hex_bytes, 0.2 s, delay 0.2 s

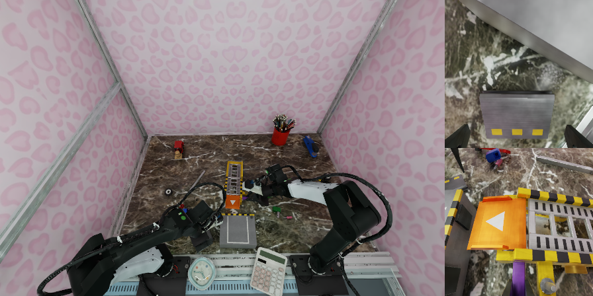R 108 816 388, -76 65 3, 6 2 100, 12. L -97 841 236, 21 97 11, 46 0 -89, 90. Camera 876, -1 76 65, 100 2 0

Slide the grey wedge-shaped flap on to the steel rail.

800800800800800800E4A7F680284B7FC7FD803000
